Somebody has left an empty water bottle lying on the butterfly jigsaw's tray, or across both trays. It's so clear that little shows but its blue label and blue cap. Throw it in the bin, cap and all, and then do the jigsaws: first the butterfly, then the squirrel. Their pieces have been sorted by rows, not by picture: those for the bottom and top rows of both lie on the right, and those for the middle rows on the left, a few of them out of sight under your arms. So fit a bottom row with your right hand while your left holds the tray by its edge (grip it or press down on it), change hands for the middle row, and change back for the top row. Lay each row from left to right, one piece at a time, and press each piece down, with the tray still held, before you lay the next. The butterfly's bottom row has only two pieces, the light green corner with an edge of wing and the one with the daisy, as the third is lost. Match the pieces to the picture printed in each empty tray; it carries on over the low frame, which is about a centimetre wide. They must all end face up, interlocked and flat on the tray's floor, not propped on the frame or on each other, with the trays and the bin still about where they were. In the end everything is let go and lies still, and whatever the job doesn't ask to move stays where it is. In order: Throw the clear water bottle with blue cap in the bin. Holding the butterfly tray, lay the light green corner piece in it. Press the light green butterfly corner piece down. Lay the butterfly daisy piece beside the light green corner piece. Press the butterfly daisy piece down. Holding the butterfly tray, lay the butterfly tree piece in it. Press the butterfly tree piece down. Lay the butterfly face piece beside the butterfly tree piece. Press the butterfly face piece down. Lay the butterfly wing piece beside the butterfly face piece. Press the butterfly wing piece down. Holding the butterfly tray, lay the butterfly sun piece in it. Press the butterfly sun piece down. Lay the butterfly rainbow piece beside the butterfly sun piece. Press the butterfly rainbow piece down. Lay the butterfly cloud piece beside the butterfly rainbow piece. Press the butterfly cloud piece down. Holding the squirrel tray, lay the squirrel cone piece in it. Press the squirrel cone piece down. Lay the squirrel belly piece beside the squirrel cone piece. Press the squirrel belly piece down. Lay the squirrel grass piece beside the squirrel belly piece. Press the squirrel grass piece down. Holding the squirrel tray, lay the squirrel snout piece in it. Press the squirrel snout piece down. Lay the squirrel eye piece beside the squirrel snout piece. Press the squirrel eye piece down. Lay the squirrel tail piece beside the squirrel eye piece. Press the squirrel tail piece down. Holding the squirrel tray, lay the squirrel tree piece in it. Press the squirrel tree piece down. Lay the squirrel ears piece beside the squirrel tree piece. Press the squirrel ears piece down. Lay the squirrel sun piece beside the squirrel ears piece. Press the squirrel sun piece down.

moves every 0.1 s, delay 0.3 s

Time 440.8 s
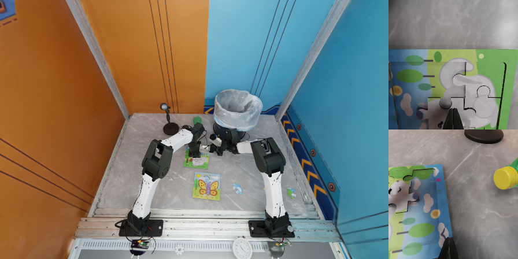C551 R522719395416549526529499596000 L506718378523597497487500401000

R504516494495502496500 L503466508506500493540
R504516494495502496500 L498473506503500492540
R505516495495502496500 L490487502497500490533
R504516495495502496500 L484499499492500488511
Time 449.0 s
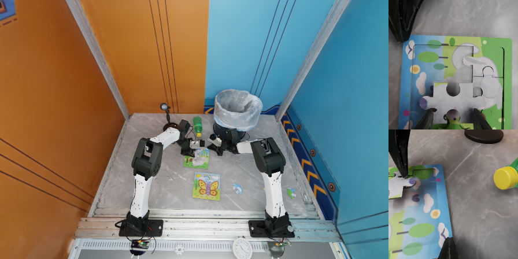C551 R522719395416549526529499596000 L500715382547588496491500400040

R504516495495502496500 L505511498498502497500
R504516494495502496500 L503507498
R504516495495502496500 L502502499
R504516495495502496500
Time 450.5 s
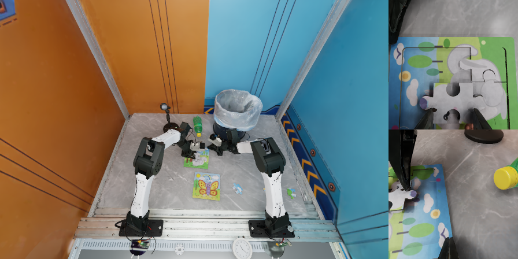C551 R522719395416549526529499596000 L501719381550586493487499401040

R504516495495502496500 L500503500
R504516495495502496500 L500502500
R504516495495502496500 L500502500
R504516494495502496500
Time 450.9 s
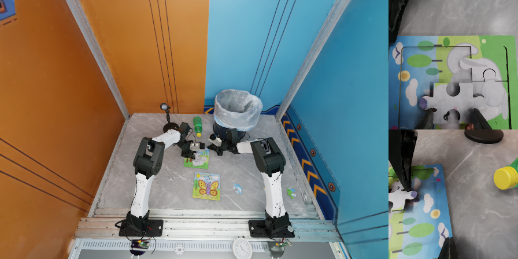C551 R522719395416549526529499596000 L501719381550586493486500401040

R504516494495502496500
R504516495495502496500
R504516495495502496500
R504516495495502496500
R504516494495502496500
R504516494495502496500
R504516495495502496500
R504516495495502496500
R504516494495502496500
R504516495495502496500
R504515495495502496500
R504516495495502496500
R504515495495502496500 L500500500500500500514
R504516494495502496500 L500500500500500500507
R504516495495502496500
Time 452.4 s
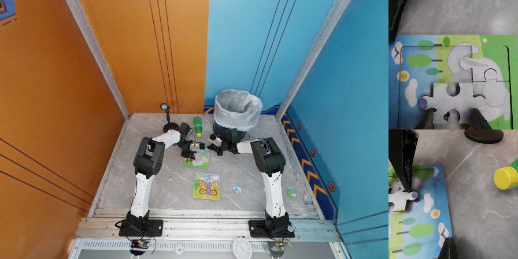C551 R522719395416549526529499596000 L501720381550586493486500401040

R504516495495502496500
R504516494495502496500
R504516495495502496500
R505516495495502496500
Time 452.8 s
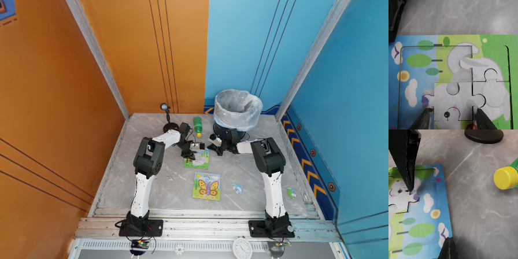C551 R522719395416549526529499596000 L501720381550586493486500401048

R504516495495502496500 L500493500500500504500
R504516495495502496500 L500485500500499507500
R504516494495502496500 L503482497501499514500
R504516495495502496500 L505481496503498521500
R505516495495502496500 L508487490503498526500
R504516494495502496500 L507492488502497528500
R504516495495502496500 L498500493502496522495
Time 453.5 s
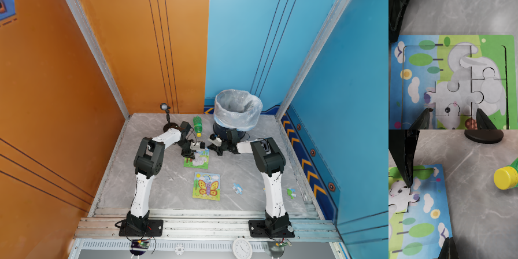C551 R522719395416549526529499596000 L502717381543590493486499401048

R504516494495502496500 L490507498501495516495
R504516495495502496500 L486510500500495511494
R504516494495502496500 L487509504501495508494
R505516495495502496500 L489509503501496506494
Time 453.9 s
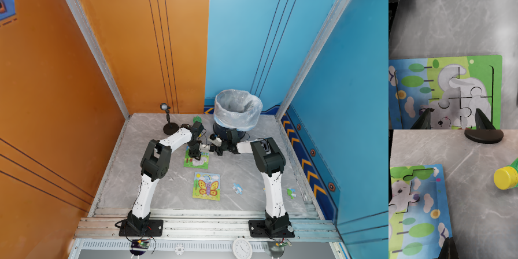C551 R522719395416549526529499596000 L508716376527596494483499402043

R504516495495502496500 L491508502501496505494
R504516494495502496500 L493507503502496504494
R504516495495502496500 L494506505502497504494
R505516495495502496500 L495505505502497504494
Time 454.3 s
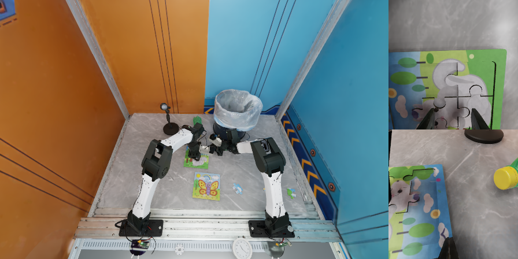C551 R522719395416549526529499596000 L506718376524597494484497401035

R505516495495502496500 L495504505502497504494
R504516495495502496500 L494504505502497504494
R504516494495502496500 L494503505502497504494
R504515495495502496500 L494503504502497504494
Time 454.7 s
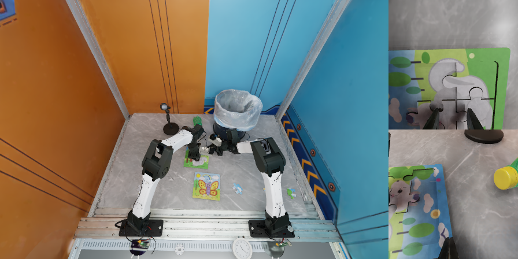C551 R522719395416549526529499596000 L506720376523597494485497401026

R504516495495502496500 L494504504502497504494
R505516495495502496500 L493505503501497504494
R505516495495502496500 L493505503501497504494
R504516495495502496500 L494508501500497505494
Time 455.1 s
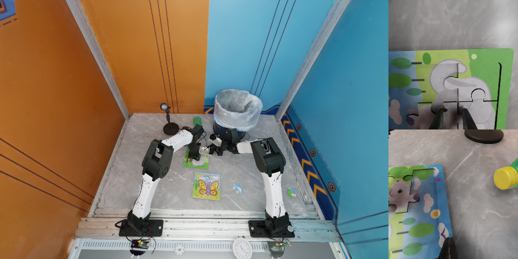C551 R522719395416549526529499596000 L506721376523597494485498401018

R504516494495502496500 L495510500499497506495
R504516495495502496500 L495511499498497506495
R504516495495502496500 L494513497498498506495
R504516495495502496500 L492516496497498507500
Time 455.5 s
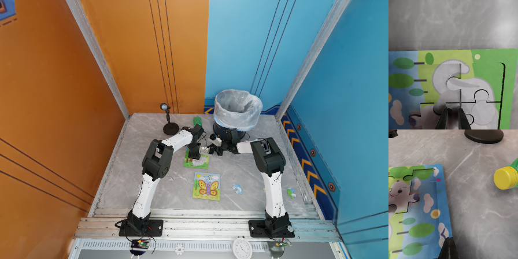C551 R522719395416549526529499596000 L506721377524597495485499401008

R504516495495502496500 L492515495497498507500
R504516495495502496500 L492515495497498507500
R504516495495502496500 L492515495497498507500
R505516495495502496500 L492515495497498507500
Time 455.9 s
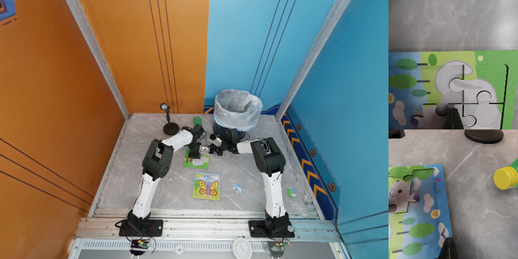C551 R522719395416549526529499596000 L506721378524597495486499401000

R505516495495502496500 L492515495497498507500
R504516495495502496500 L491515496497498507500
R504516495495502496500 L491515496497498507500
R505516495495502496500 L491515496497498507500
R505516495495502496500 L491515496497498507500
R504516495495502496500 L491514496497498507500
R504516495495502496500 L491514496497498507500
R504516495495502496500 L491515496498498506500
R504516494495502496500 L491514496498498506500
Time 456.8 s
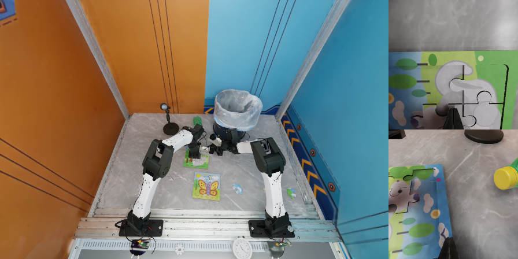C551 R522719395416549526529499596000 L506721378524597495486498401000

R504516495495502496500 L491515496498498506500
R504516495495502496500 L492515495498498506500
R504516495495502496500 L495501499501499504500
R504516494495502496500 L499488503503499501500
R505516495495502496500 L502475508506499498500
R505516495495502496500 L505462511509500495500
R504516494495502496500 L506457512510500494500
R504516495495502496500 L507453512511500494500
R504515495495502496500 L500450507510498493500
R505516495495502496500 L491449501509496493500
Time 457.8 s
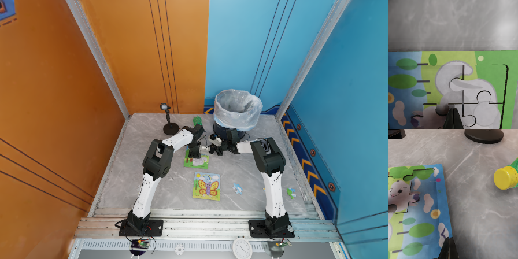C551 R522719395416549526529499596000 L506720378524597495486499401000

R504516495495502496500 L480451492507493492500
R504516495495502496500 L472454487505491492500
R504515495495502496500 L475459488505491491500
R505516495495502496500 L475465488505491491540
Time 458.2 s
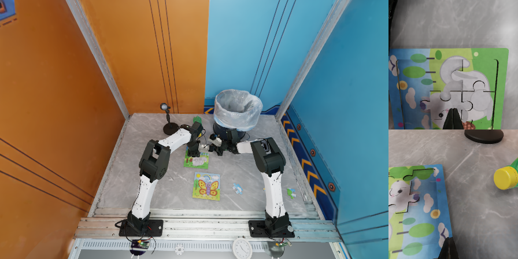C551 R522719395416549526529499596000 L503713376527596499488502401000

R504516495495502496500 L474471486505491490540
R504516495495502496500 L471475483505490490536
R505516495495502496500 L481476491506492491515
R505516495495502496500 L483477492507492491508
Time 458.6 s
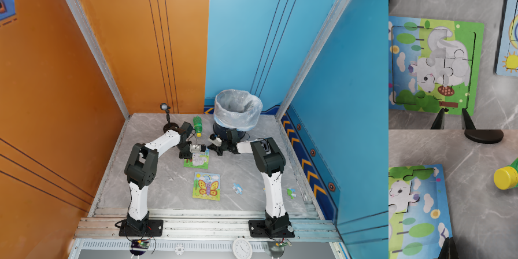C551 R522719395416549526529499596000 L492708370531595500497501400039

R504516495495502496500 L481479491507492490500
R504516494495502496500 L473482484506490490500
R504516494495502496500 L480481492506492492500
R504516495495502496500 L482481493507493492500
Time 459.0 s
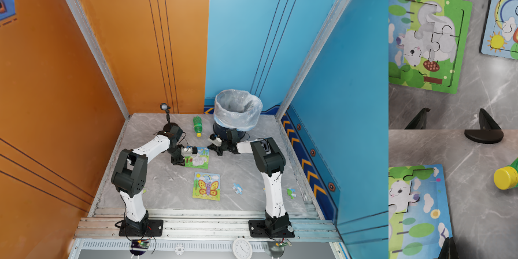C551 R522719395416549526529499596000 L482707363535594502506500400054

R505516495495502496500 L480484491507493491500
R505516495495502496500 L472487483506492491500
R504515495495502496500 L478485490507494493500
R504515495495502496500 L481485491508495493500
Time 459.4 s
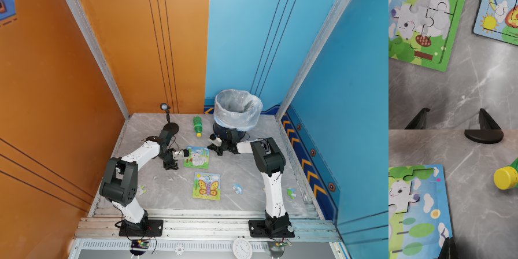C551 R522719395416549526529499596000 L473707357539592505516499401054

R505516495495502496500 L479488489508496492500
R504516495495502496500 L473491482507494492500
R504516495495502496500 L479489489507496493500
R504516495495502496500 L481490489508497494500
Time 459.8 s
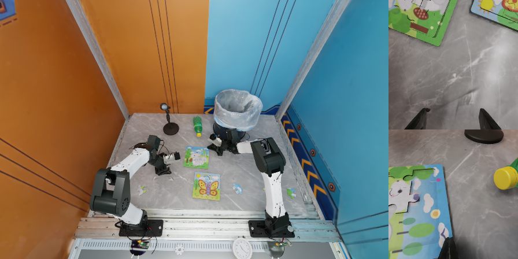C551 R522719395416549526529499596000 L463707352543590509526498403054

R504516494495502496500 L479492486507497493500
R505516495495502496500 L472495479506495493500
R505516495495502496500 L480493485506498495500
R504516495495502496500 L482494484506499495500
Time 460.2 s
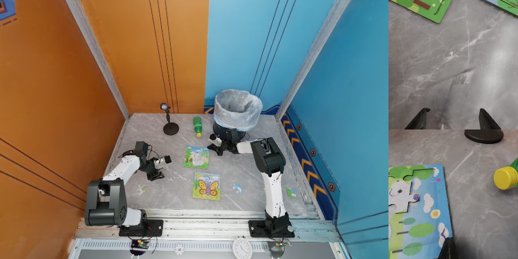C551 R522719395416549526529499596000 L453708347547587515535498406054

R504516494495502496500 L479495482507499494500
R504515495495502496500 L472498476506496493500
R504516495495502496500 L482496482506499495500
R505516495495502496500 L485497482506500495500
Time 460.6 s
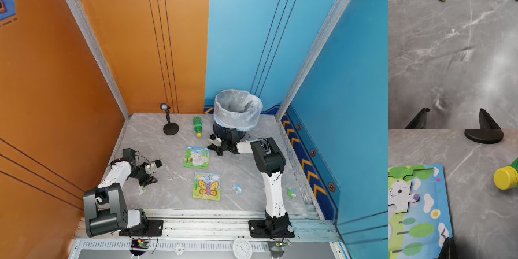C551 R522719395416549526529499596000 L443709342549585521542498409054

R504516495495502496500 L483499481507500495500
R504516495495502496500 L476502477505497494500
R504516495495502496500 L484501481505499495500
R504516494495502496500 L490500485505502495500
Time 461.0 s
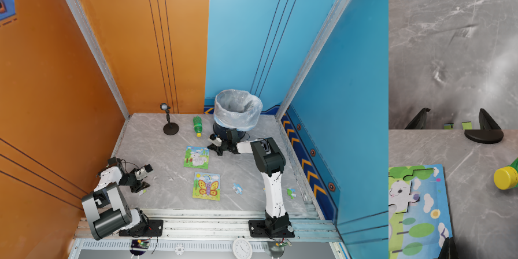C551 R522719395416549526529499596000 L433711336550582527550499413054

R505516495495502496500 L492499487505502496500
R504516495495502496500 L492500488504501495500
R504516495495502496500 L493499490504500496500
R504516495495502496500 L498496494504502497500
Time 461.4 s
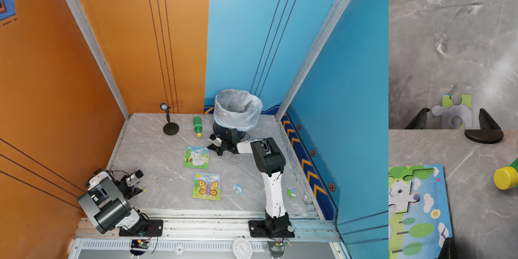C551 R522719395416549526529499596000 L426714330552580531554497416054

R504516495495502496500 L502496498504502498500
R504516495495502496500 L505498500503502499500
R505516495495502496500 L505500501503501498500
R505516495495502496500 L505502501502501498500
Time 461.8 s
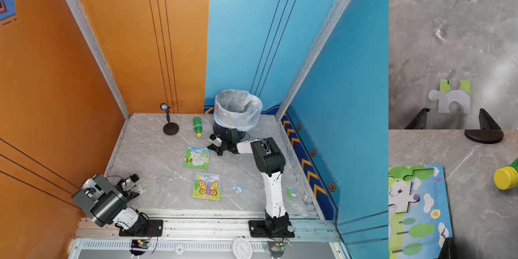C551 R522719395416549526529499596000 L423716328553578532554498416054

R504516495495502496500 L504503502
R504516494495502496500 L503503502503500499500
R504516495495502496500 L503501502503500500500
R504516495495502496500 L502499502503500500500
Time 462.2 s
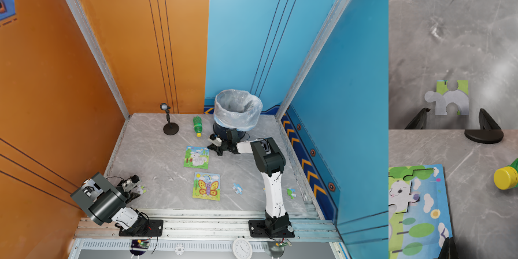C551 R522719395416549526529499596000 L423718327554578532554497416054

R505516495495502496500 L502496503503500500500
R504516495495502496500 L502495503
R504516494495502496500 L503495502
R504516495495502496500 L504495501
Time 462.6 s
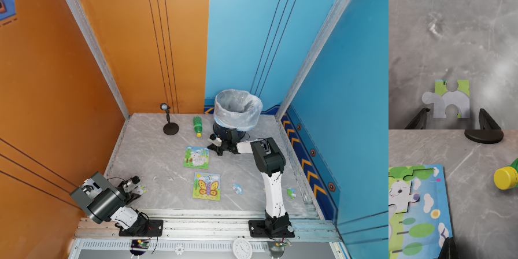C551 R522719395416549526529499596000 L423720327554578532554498416054

R504516495495502496500 L503495501
R504516495495502496500 L503495501
R504516495495502496500 L502496500
R504515495495502496500 L502497500
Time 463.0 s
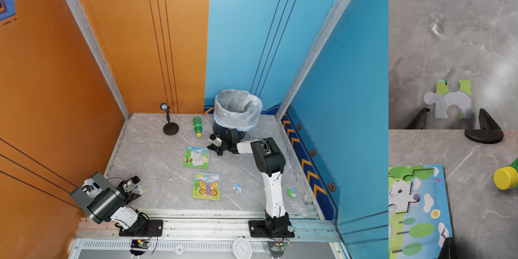C551 R522719395416549526529499596000 L423720328554577533554498416054

R504516495495502496500 L502498499
R504515495495502496500
R505516495495502496500
R504516495495502496500
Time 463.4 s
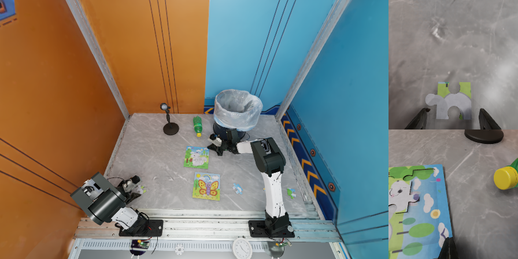C551 R522719395416549526529499596000 L424719328554577534554499416054

R504516495495502496500
R504516495495502496500 L500503501
R504516495495502496500 L500505501500501500500
R504516495495502496500 L500507501
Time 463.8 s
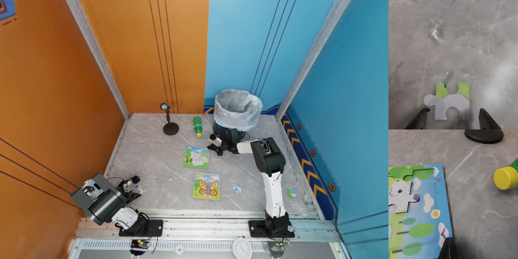C551 R522719395416549526529499596000 L424719328555577534554499416054

R505516495495502496500 L499508501
R505516495495502496500 L499509501
R504516494495502496500 L498508501
R504516495495502496500 L498507502
R505516495495502496500 L498507502
R504516494495502496500 L498506501
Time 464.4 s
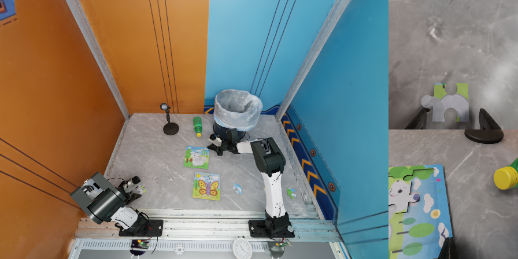C551 R522719395416549526529499596000 L424720327555577533554498416054

R504516495495502496500 L499505501
R505516495495502496500 L498504501
R505516495495502496500 L498504501
R504516495495502496500 L499504501
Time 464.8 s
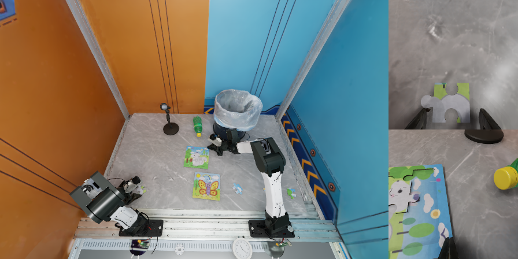C551 R522719395416549526529499596000 L424721327555577533554498416054

R504515495495502496500 L499503501
R504516495495502496500
R504516495495502496500
R504516495495502496500
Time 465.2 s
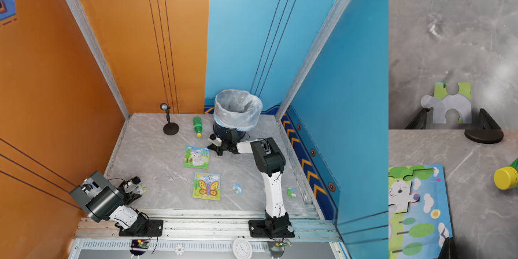C551 R522719395416548526529499596000 L424721328555577534554499416054

R504516495495502496500
R505516495495502496500
R505516495495502496500
R504516495495502496500
R504516495495502496500 L500500499500500500495
R504516495495502496500 L500500499500500500495
R504516495495502496500 L500500499499500500494
R505516495495502496500 L500500498499500500494
R504515495495502496500 L500500498499500500494
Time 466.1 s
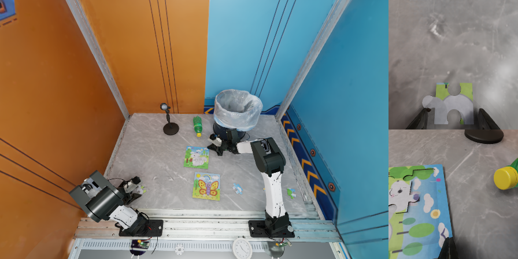C551 R522719395416548526529499596000 L424722328555576534554500416049

R504516494495502496500 L500500498499500500494
R504516495495502496500 L501500498499500500494
R504516495495502496500 L501500498499500500495
R504516495495502496500
